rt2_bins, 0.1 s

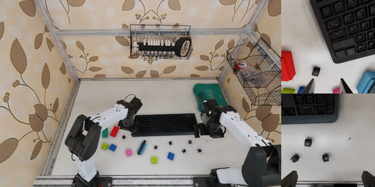R 219 -288 104, -1 0 -100, 0 -100 0, 94. L 277 130 69, 4 1 -100, -29 -96 -2, 36. Camera -123 52 905, 63 1 -78, 0 -100 -1

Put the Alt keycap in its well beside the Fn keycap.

0 128 128 128 128 128 128 0 127 133 126 128 129 120 158
